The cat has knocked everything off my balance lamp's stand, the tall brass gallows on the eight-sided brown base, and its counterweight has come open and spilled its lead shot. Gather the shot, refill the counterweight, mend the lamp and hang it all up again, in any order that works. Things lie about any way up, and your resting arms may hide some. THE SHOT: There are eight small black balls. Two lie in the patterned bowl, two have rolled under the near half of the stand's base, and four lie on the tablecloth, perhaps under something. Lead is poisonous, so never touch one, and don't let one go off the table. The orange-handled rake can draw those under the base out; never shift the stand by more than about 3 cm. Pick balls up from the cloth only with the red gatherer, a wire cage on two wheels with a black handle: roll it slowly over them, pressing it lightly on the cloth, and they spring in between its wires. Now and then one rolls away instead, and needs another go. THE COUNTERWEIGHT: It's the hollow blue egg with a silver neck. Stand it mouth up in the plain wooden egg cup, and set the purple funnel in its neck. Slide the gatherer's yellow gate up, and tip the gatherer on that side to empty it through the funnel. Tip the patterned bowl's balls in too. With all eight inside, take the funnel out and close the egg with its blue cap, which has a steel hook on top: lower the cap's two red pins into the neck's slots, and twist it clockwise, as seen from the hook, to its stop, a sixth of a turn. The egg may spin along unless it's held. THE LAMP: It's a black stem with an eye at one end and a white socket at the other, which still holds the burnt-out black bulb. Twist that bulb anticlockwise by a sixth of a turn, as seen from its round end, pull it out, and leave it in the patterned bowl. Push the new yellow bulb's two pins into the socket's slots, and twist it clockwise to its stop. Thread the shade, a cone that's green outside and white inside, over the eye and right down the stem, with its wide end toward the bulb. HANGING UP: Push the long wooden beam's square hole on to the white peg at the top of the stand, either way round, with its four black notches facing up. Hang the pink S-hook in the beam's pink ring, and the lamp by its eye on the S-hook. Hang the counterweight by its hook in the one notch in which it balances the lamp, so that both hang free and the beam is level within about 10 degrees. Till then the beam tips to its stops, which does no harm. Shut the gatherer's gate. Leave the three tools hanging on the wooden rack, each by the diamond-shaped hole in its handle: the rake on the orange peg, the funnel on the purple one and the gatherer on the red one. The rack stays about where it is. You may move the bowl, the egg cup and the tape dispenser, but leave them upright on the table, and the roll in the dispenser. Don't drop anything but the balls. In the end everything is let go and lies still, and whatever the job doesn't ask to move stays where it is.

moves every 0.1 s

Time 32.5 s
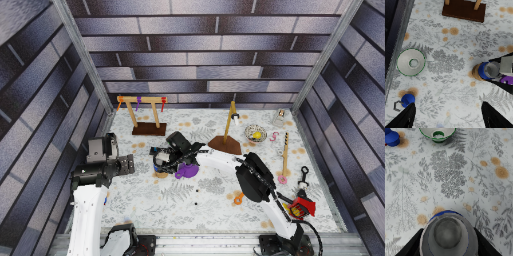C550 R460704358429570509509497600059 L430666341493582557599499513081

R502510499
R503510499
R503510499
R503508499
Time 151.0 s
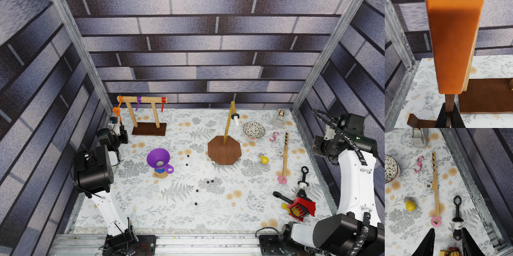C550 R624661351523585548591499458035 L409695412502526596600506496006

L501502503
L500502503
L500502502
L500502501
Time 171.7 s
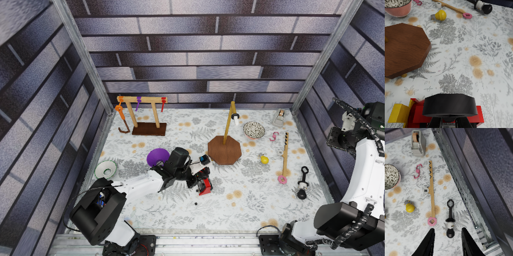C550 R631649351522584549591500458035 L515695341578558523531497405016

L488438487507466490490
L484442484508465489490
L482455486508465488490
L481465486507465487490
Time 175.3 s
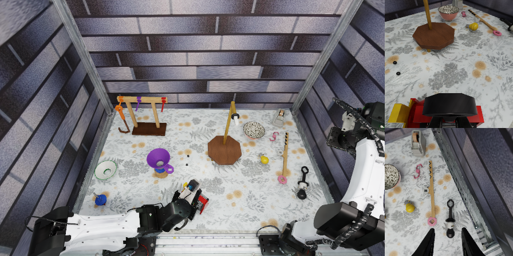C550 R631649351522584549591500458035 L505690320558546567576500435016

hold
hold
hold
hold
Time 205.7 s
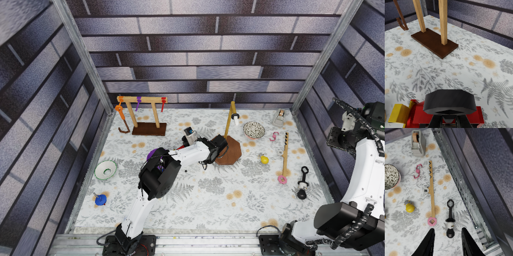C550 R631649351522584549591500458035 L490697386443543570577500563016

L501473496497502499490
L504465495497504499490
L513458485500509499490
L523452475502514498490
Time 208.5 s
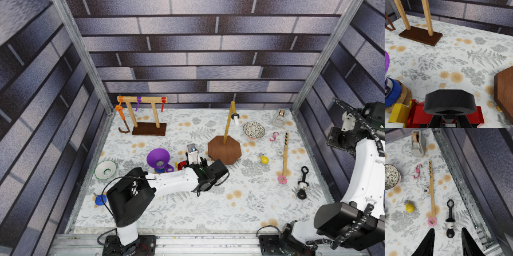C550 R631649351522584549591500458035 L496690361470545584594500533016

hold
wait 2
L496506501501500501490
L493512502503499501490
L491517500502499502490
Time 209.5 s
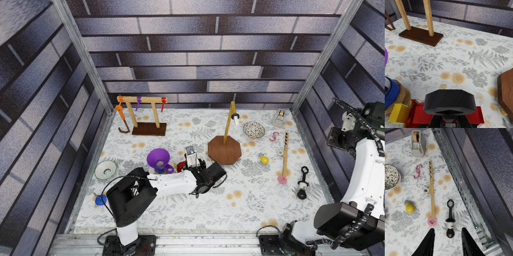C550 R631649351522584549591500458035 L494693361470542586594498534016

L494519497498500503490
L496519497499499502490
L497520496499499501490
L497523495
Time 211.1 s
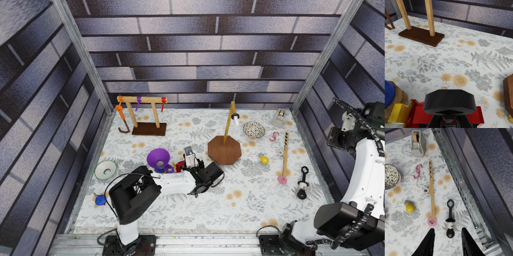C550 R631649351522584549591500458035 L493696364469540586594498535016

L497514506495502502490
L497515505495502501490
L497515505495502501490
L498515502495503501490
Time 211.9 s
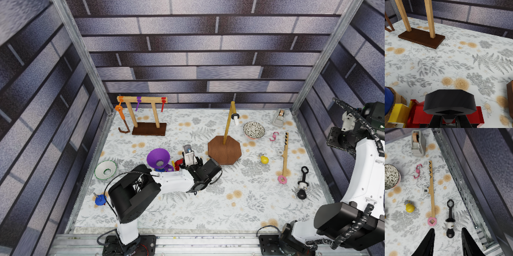C550 R631649351522584549591500458035 L492697366468540586594499535016

L500514498495502500490
L500514498495502500490
L500513498496502500490
L499513498496501500490
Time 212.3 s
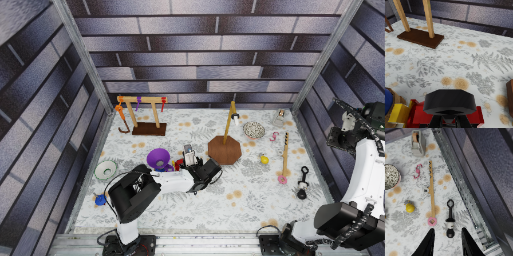C550 R631649351522584549591500458035 L492697366469540586594500534016

L499513498496501500490
L499513498496501499490
L499513498496501500490
L499513498496500499490
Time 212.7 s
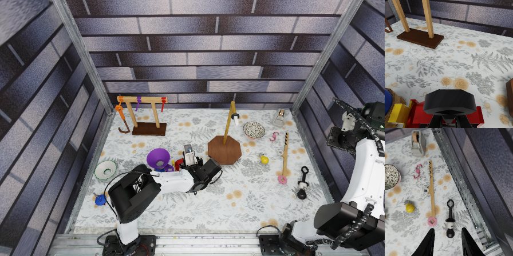C550 R631649351522584549591500458035 L492697366469540586594500533016

L498513497496500499490
L499513497496500499490
R488506499498497501500 L498503498496500500490
R477513498496493502500 L497492498496500500490
R458524495493489505500 L500483499496500499490
R444530492492486507500 L504475499498500498490
R436531486491484508500 L507473503498501499490
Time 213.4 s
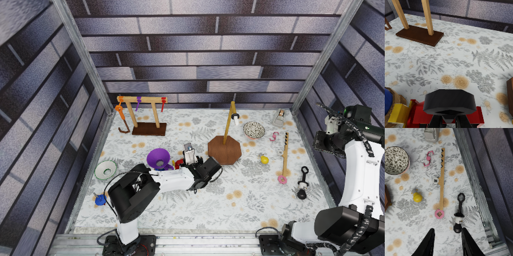C550 R618657351512589545596502471035 L492697366470545584594502533016

R434532481491484508500 L508471508499502500490
R434532477490483509505 L507472514500502499490
R433533474490483509505 L505474518502502499490
R435532474491483510506 L502478519502502499490
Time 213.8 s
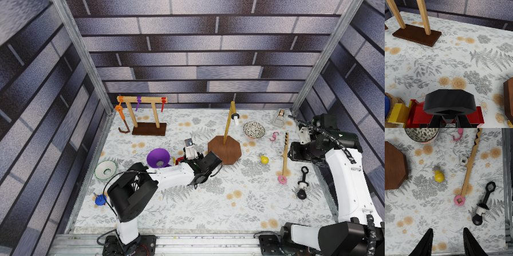C550 R597668346497593536599506491040 L493695369471549582595503532016

R435532474491484510500 L503479519502503500490
R436531474492484510505 L504478520503503499490
R436531475492484510500 L506477521503503499490
R436534475491484510500 L505477521503504498490
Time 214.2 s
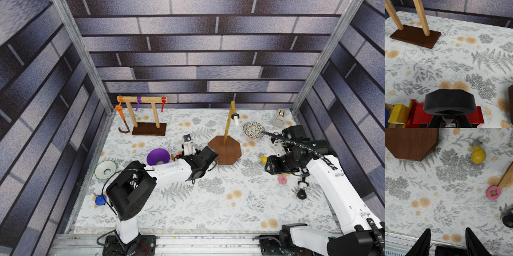C550 R576679337483596523598514512045 L491695374472551581595505530016

R436535477490485510500 L505477522504504498490
R435535478491485510505 L504476522504504499490
R434535479491486510505 L505475522504504499490
R435534480491487510500 L507474522505505499490
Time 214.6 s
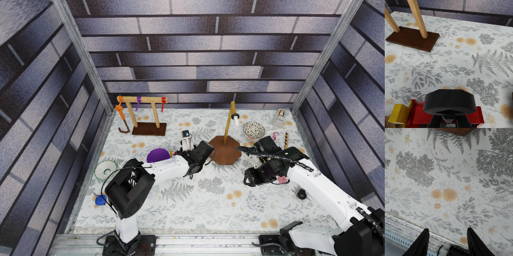C550 R555691329473596509593523530049 L489695378474554580596506527016

R437532482492488510500 L507473523505506499490
R445526485493490509500 L505469529505509500490
R452522487494491507500 L503464537505511500490
R466517488495493505500 L499451544507515502490
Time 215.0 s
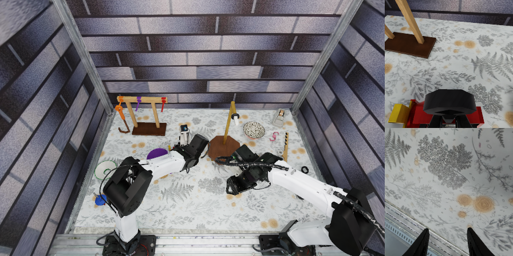C550 R539699325467594499586531540049 L487693385478556580598509520016

R477515488495495503500 L497440547508519503490
R489510491496497502500 L499430541510523506490
R495507493496499501500 L502420534512526508490
R498505494497500500500 L512414514513528509490
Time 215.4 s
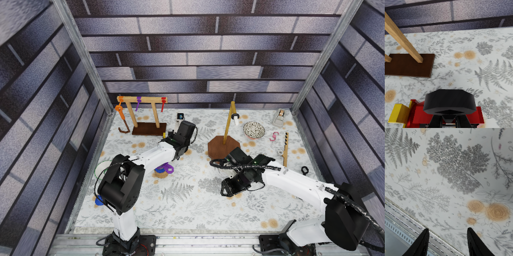C550 R535701324465594497585533542049 L482687396488557581599517502016

R499504493497500500500 L518409500513529509490
R500505493496499500500 L528416477510529509490
R501505493496499500500 L534426460507529509490
R501504494497499500500 L540440443504527508490
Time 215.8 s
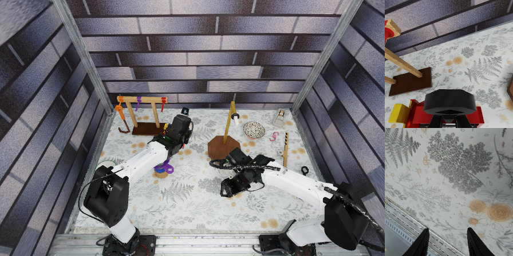C550 R534702323465593495584534541049 L487671389506555583594526477016

R501503495 L542452434502526507490
R501501497 L536466430501523507490
L529478428501520507490
L524490427500519507490
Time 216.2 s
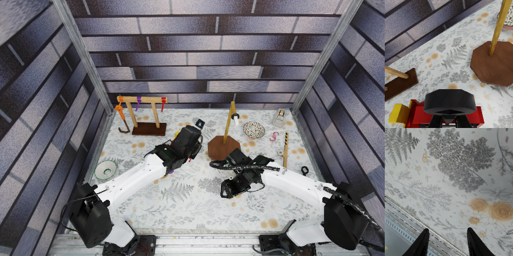C550 R534702322465593494584535541049 L500667366522560577582531452016

L523496428500518506490
L522502432500518505490
L521507435501518505490
L521513441503517503490
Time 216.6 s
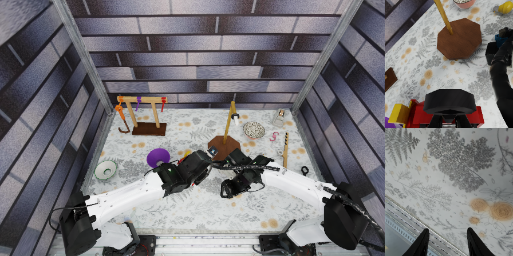C550 R534702322464593494584535541049 L509675342533568565564534432016

L522516446504517502490
L520514458505514499490
L520508468506511496490
L517498482507507494490
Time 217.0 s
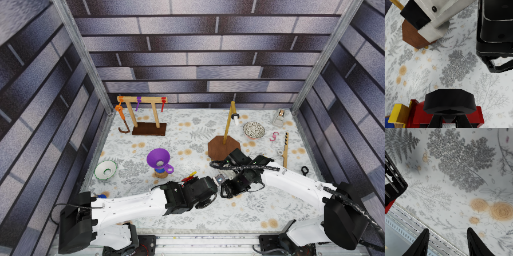C550 R534702322464593494584535541049 L512689325538574556547536420016

L515491489507505493490
L512483499507502492490
L510480502507500492490
L509478504507499493490
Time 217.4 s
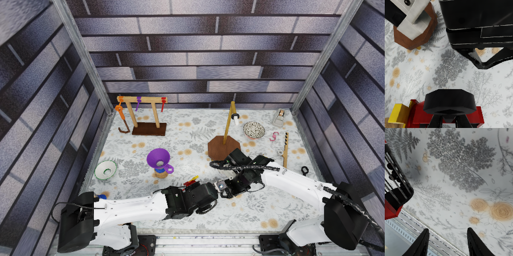C550 R534702322464593494584535541049 L514691323540574555545536418016

L509478504507499493490
L508479504507499493490
L508479504507499493490
L507480504506500494490
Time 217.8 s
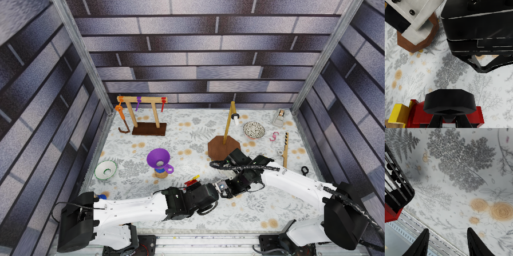C550 R534702322464593494584535541049 L515690323541571557546538420016

L505484503504500495490
L503488503503500496490
L502493501
L502496500
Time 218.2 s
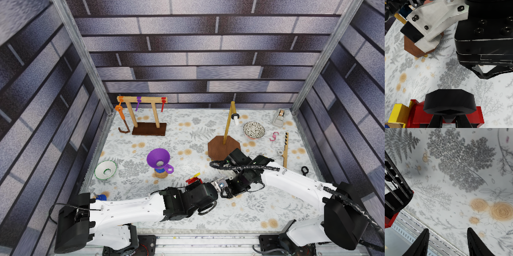C550 R534702322464593494584535541049 L515686324544567560548538421016

hold
hold
hold
R513496494500498499500
R526493487499496499500
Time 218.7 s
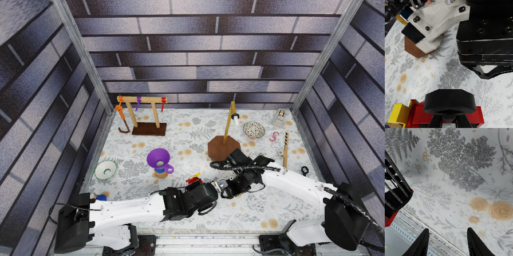C550 R536702321465593494584534543049 L516686324544567560548539421016

R532481487499495499500
R532470492499495500500
R519457502498494499500
R507445511498494500500
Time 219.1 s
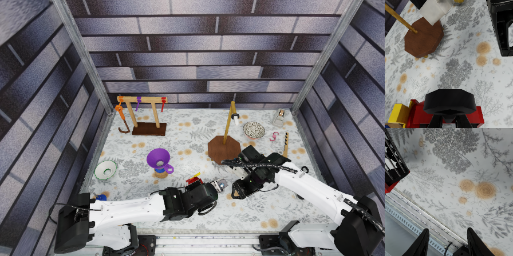C550 R544692320466594493582533546049 L516686324544567560548539421016

R492437518499493500500
R487441519497494499500
R482449518496495498500
R478455518496496498500
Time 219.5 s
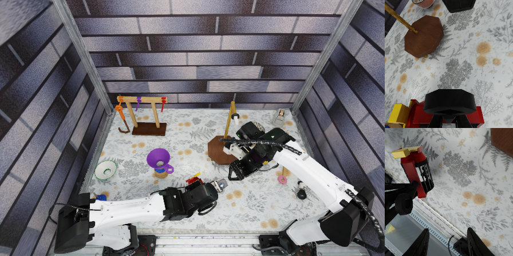C550 R538672330464593496579533552049 L516686324544567560548539421016

R471463520497497498500
R464469521498497498500
R460483519499497498500
R459494517499498498500
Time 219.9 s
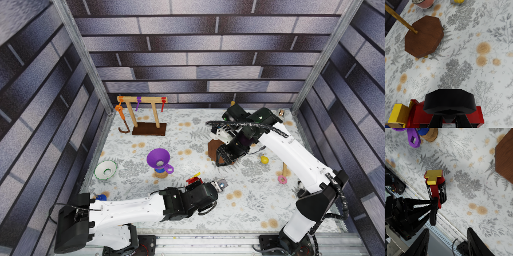C550 R525661338462593495575534557049 L516686324544567560548539421016

R456511512500499499500
R450521511501499500500
R456533503502499500500
R461539501503499502500
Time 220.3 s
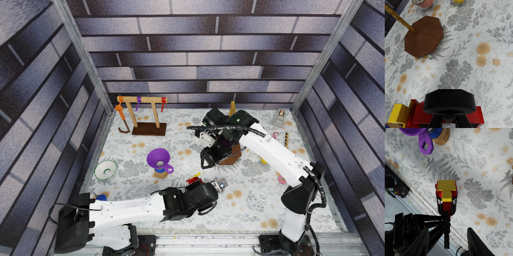C550 R512668337464593491572533561049 L516686324544567560548539421016

R472543501
R477540504503502502500
R481528507504503503500
R484521507504503502500
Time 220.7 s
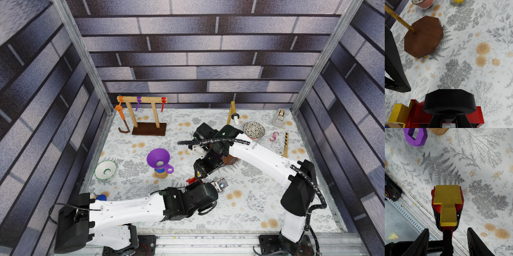C550 R507682334467594489572533561049 L516686324544567559548538421016

R488512507503502502500
R491506507503502502500
R493503507502502501496
R495504506
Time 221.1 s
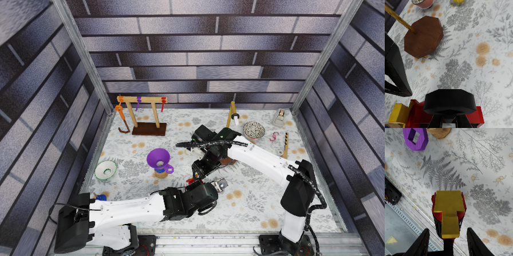C550 R505684335465593490572533561047 L516686324544567559548538421016

R496504505501502500492
R496504505501502500494
R497504504501502500492
R498505503500501499495
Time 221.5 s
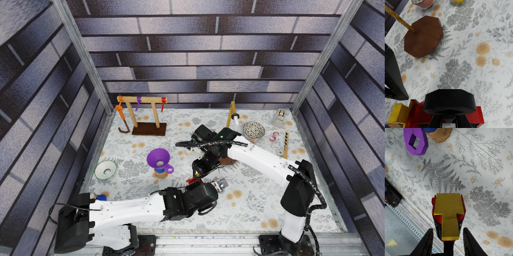C550 R505683336464593492573533561038 L516686324544567559548538421016

R499505501500501499492
R499505500499500499494
R499503499499500500466
R499501499499499500469
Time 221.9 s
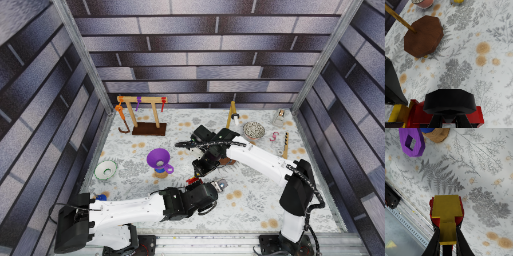C550 R504685336465593493573532560020 L516686324544567559548538421016

R499500498498499501481
R499500498499499501481
R499500498499499501481
R499500498
R499500498
R499500498
R499500498
R499500498
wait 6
R504492498
R508485497
R511480497
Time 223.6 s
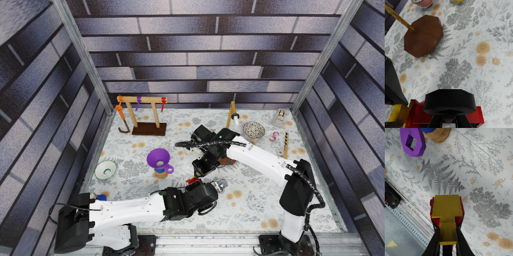C550 R504685336465593492573533560020 L516686324544567559548538421016

R513476496
R514473495
R515471494
R515470494 L498501500
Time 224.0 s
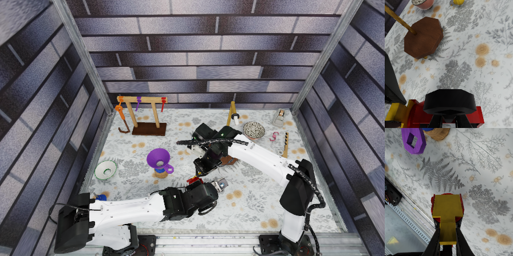C550 R506682336465593490573534560020 L516686324545567559548538421016

R515469494 L498501500
R513473495 L498502500
R511477495 L498502500
R509482496501500501530 L498502500
